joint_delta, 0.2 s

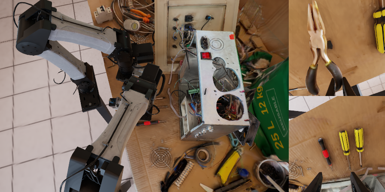R joints 52 99 76 -62 0 -105, 203 32 105, 5 6 -100, 39 92 7, 47. L joints -8 75 39 -53 0 22, 187 203 49, 2 -1 -100, -49 -87 0, 14. Camera 146 -170 817, 10 34 -94, 96 -28 0

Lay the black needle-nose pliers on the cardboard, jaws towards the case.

R500500500500500500501 L529515493511494371486
